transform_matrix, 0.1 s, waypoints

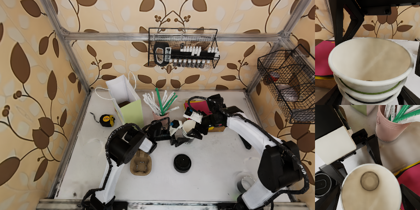R 356 -102 147, 20 59 -78, 94 -35 -2, 94. L 352 -80 89, 17 -98 -10, -98 -17 2, 79. Camera -90 65 887, 62 1 -78, 1 -100 0
right matrix: 0.288 0.936 0.201 0.356 0.730 -0.350 0.587 -0.102 0.620 -0.022 -0.784 0.147; gripper: 0.094
left matrix: 0.037 -0.984 0.172 0.352 -0.099 -0.175 -0.980 -0.080 0.994 0.019 -0.104 0.089; gripper: 0.079

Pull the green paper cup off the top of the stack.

right matrix: 0.288 0.935 0.206 0.358 0.727 -0.354 0.589 -0.104 0.623 -0.020 -0.782 0.148; gripper: 0.084
left matrix: 0.033 -0.984 0.176 0.353 -0.089 -0.178 -0.980 -0.080 0.995 0.016 -0.094 0.089; gripper: 0.078
